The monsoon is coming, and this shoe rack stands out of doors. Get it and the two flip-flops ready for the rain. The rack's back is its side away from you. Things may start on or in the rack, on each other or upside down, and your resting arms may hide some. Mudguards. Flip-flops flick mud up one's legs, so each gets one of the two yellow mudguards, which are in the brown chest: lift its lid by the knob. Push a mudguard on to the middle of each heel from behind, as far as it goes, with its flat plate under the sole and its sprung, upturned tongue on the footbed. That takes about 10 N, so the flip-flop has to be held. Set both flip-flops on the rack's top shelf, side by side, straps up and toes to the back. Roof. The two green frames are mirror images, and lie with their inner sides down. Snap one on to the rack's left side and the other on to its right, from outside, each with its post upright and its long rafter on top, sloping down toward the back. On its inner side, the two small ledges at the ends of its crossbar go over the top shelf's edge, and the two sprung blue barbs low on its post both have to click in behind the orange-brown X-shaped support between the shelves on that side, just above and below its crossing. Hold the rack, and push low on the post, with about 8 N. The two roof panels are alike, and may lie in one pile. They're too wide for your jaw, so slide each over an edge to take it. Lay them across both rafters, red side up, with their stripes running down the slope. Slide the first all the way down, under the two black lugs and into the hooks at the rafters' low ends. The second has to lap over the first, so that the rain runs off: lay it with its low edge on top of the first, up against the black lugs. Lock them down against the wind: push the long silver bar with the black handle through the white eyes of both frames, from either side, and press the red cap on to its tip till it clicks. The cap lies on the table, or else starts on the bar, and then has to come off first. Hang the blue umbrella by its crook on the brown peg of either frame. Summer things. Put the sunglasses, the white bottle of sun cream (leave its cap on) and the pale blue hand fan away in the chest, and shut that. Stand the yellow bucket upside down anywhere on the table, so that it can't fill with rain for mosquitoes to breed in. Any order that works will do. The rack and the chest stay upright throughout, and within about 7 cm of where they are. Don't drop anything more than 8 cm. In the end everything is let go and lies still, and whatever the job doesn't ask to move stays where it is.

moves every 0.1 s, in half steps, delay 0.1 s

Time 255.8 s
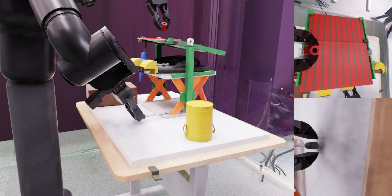C514 R495581485545583531450495586023e472514382 L522496548526594476411514456023e428454582

R502500501500500500477
R503500499500500500483
R503498499500500500483
R503500499500500500483
R503500499
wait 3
R492480493500496500490
R482460485500492500490
R483454483500478500490
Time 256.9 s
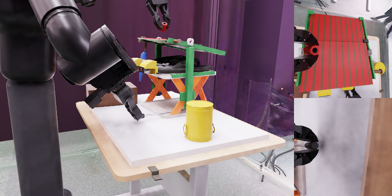C514 R493578483544584532448495585018e473511379 L522496548526594476411514456023e428454582

R487460483501466498490
R497464480501464496490
R495468479501462498490
R497466473500462500490
R501466468501462498490
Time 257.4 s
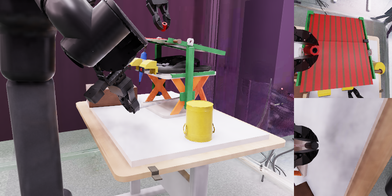C514 R490570477530584545422494562018e479499370 L522496548526594476411514456023e428454582

R508466467501462498490
R510466466499462497490
R517466466501464496490
R517468466501464498490
R522472468499462497490
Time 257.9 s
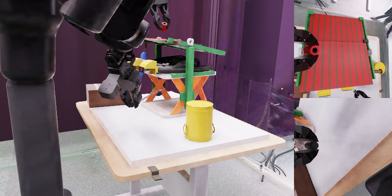C514 R491562468512584553405494531018e481484361 L522496548526594476411514456023e428454582

R528472476501462496490
R532478478501464498490
R533486480498464499490
R537488481498464499490
R538484484498464499490
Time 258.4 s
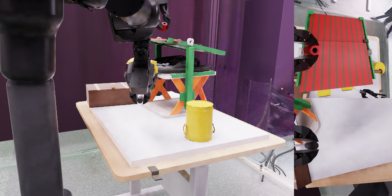C514 R498557462492584554400494495018e482476358 L522496548526594476411514456023e428454582

R534476483498464499490
R529468485498464499490
R520460486499466497490
R514452486499468497490
R506438483498470499490
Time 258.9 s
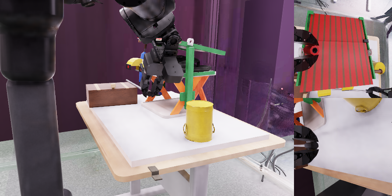C514 R504548458475585547408494462018e484472358 L522496548526594476411514456023e428454582

R507428481501472498490
R515416478503478497490
R521410472502482494490
R530406470505490491490
R538404471506496489490
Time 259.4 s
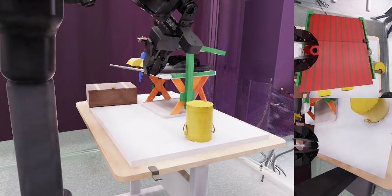C514 R507527451468585543416496445018e482464355 L522496548526594476411514456023e428454582

R547408466507502488490
R552410468509504486490
R562420463509504486490
R573426465509504486490
R571444469509504488490
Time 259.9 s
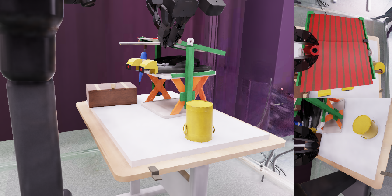C514 R521505441478584549416509447018e477458350 L522496548526594476411514456023e428454582

R567458475508504490490
R560468475505504491490
R563472478505502491490
R565478479507502492490
R567480480507504492490
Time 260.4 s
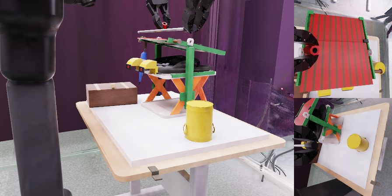C514 R537497435486583554416519450018e478457351 L522496548526594476411514456023e428454582

R568488478505504491490
R569492480506502489490
R569496480507502492490
R568502482507504494490
R570510483507504492490
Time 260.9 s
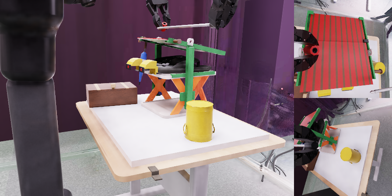C514 R555496430494581559416528453018e483460356 L522496548526594476411514456023e428454582

R568512482505502491490
R566520482505504493490
R565522485507504492490
R565526485507504492490
R562534487507504492490
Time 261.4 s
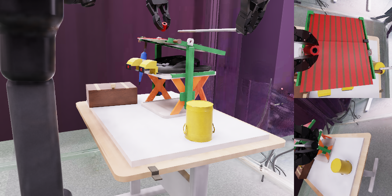C514 R572501425502577563418537456018e490465363 L522496548526594476411514456023e428454582

R557536489507504492490
R544530491505504493490
R536526494
R531524496
R526520499
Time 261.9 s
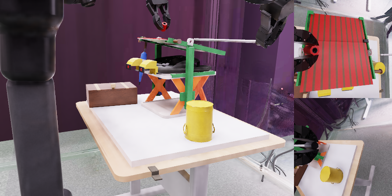C514 R583508423506575566419543459018e496468371 L522496548526594476411514456023e428454582

R514510497
R502504507e504486501
R495500515e497484490
R491502514
R490500516
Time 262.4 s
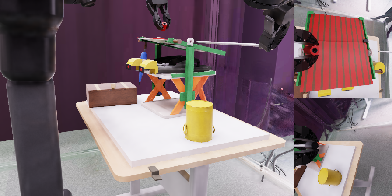C514 R584510425507575566419543460018e498467374 L522496548526594476411514456023e428454582

R493500514
R493502512
R493502512
R494500511
R495502507
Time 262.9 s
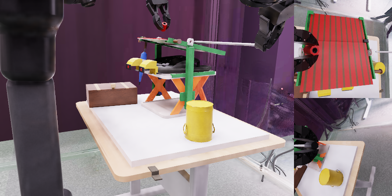C514 R583509428507575566419543460018e497467372 L522496548526594476411514456023e428454582

hold
hold
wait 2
R497500509
R492500516502498501490
R491500520
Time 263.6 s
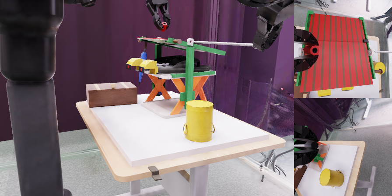C514 R582510429506575566419543459018e496467371 L522496548526594476411514456023e428454582

R492502516
R495500509
R495500507
R494500511
R494500511
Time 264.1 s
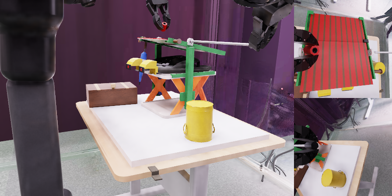C514 R580510432506574566419543459018e496467370 L522496548526594476411514456023e428454582

R494500511
R496500511
R497500509
R498500506
hold
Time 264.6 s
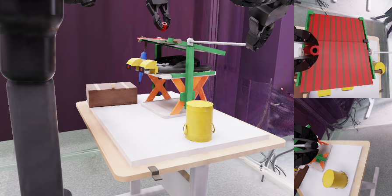C514 R579510435506574567419543459018e495467369 L522496548526594476411514456023e428454582

hold
hold
R495500509 L497502509508500503490
R489500519 L492504521513500505490
R481500534 L487504529521500508490
R477500545 L485504535526500510490
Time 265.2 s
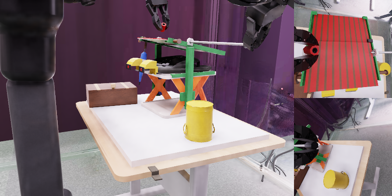C514 R577510438506574567419543460018e494467368 L520497553523596485411515457023e428451582

R472500554 L483504536529502508490
R468500559 L481504540529502508490
R467500560 L481506540528500510490
R467500560 L483508541528498510490
R467498560 L482512538527498512490
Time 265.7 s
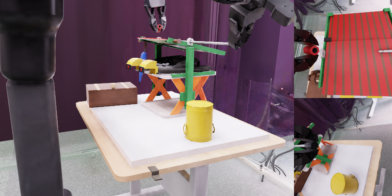C514 R570510453506574566419543460018e494466368 L516499563515598510410517461023e430444580

R468498563 L482514538527498514490
R468498563 L483516536527496514490e516462478
R467498562 L483520536527494514490e520460473
R467498562 L483522534526492516490
R468498563 L484526532525490518490
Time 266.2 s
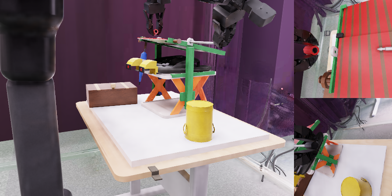C514 R563510468506575566419543460018e495467370 L511504572501594533409514461023e434438575

R470496557 L485526529522492516490
R474496548 L487524523517492513490
R479498539 L491518518514492509490e524480470
R489498524 L495510509509496505490e516476474
R491498518 L498500510508498503490
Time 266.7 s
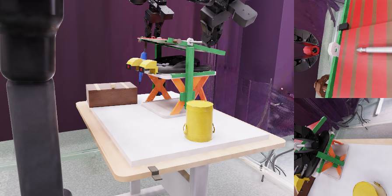C514 R557510479506574566419543459018e498467374 L508510576488589545410510457023e440436569

R491498520 L498502510505498504490
R487498523 L497504508
R491498518 L498506506503498503490
R495498515 L499506504e508486484
R497498509 L499504502e506482483
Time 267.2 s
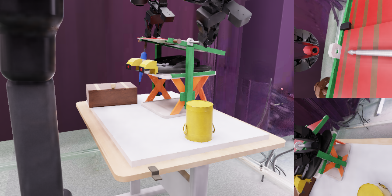C514 R555510482506575566419543459018e499468375 L507512577485587547411508456023e442434566

R497498509 L501494504504500499490
R496498511 L500498506504498501490
R493498514 L499502504
R494498511 L499502502502498501490
R498498506
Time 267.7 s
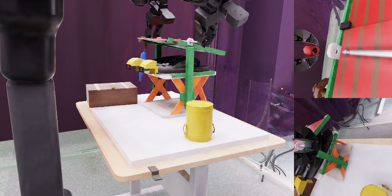C514 R554510485506575566419543459018e499468376 L507511578484586549411509455023e443432564

R499498504
hold
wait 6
R495500507
R491500512
R490500516
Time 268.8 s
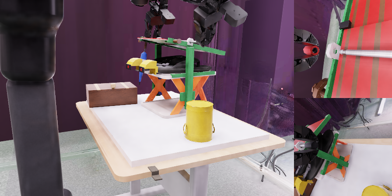C514 R553510486506574566419543459018e500468377 L507511578484586549411509455023e443432564

R493498514
R495498509
R495500507
R494500511
R495500509
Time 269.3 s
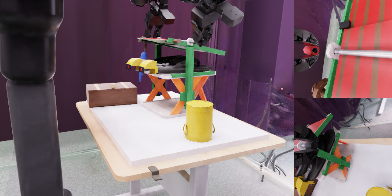C514 R552510489506575566419543459018e500468378 L507511578484586549411509455023e443432564

R495500509
R494500511
R495500509
R499500504
hold
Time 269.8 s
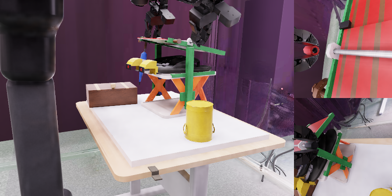C514 R551510491506574566419543459018e501468380 L507511578484586549411509455023e444432564

hold
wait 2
R495500509 L505500491
R491500518 L509498480
R488498521 L511498476
R488498521 L512498479
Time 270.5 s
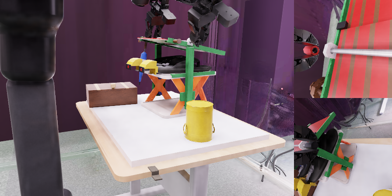C514 R550510493506575566419543459018e502469381 L508511575484586549411509455023e445432562

R488500521 L509498482
R488500521 L509498482
R493500512 L511500483
R496500505 L511500483
L506500489e507492486
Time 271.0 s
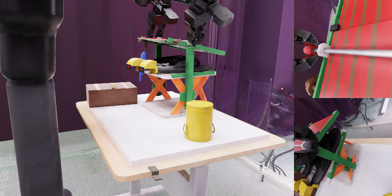C514 R548510497506574566419543459018e503469384 L510511571484586549411509455023e447433559

L505498491e505490485
L506496489
L507498488
L507498486
L507498486
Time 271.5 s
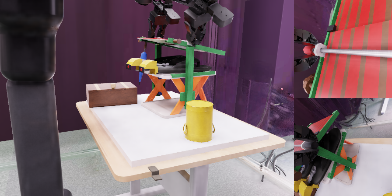C514 R548510497506574566419543459018e503469384 L511511569484586549411509455023e449432556

L507500488
L504500489
L503498491
L503498492
L503500492
L503500492
L503500492
L503500492
L503500492
L503500492
L503498492
L503498492
L503500492
L503500492
L501500496
L499500502500500500490
R499498502500500500521 L499500502500500500518
R499498502500500500521 L500500500500500500518
